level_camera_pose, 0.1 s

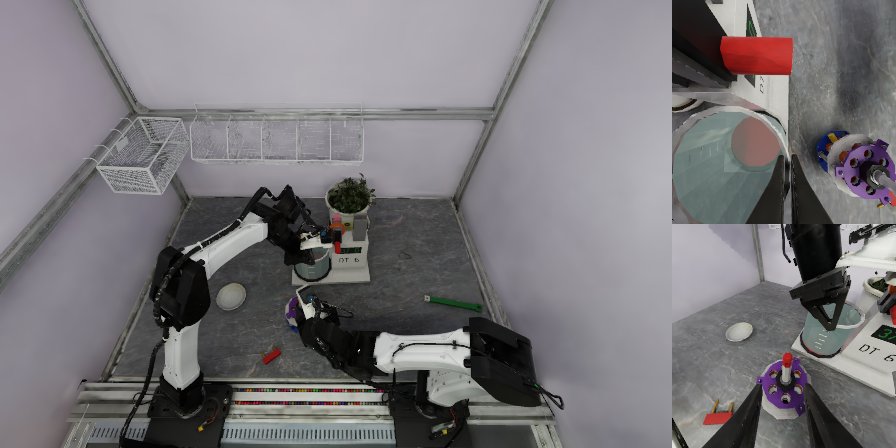R -80 723 324, -51 38 77, 83 1 55, 43. L -74 747 483, 49 87 1, 5 -2 -100, 6. Camera 886, 0 77 64, 100 0 0
R480681331449538577583501555043 L482687371549587501505498400006

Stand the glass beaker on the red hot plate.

R480680331449538578584501554042 L482685372550586503505500400000
